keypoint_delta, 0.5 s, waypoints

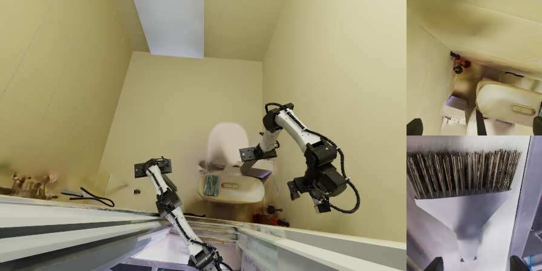R -43 1140 -172, -25 96 -15, -19 -20 -96, 55. L 410 870 77, 6 88 -47, -99 -2 -16, 94. Camera 1189, 0 93 36, 100 0 0

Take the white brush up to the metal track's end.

R496520495498497517495505516 L500500500
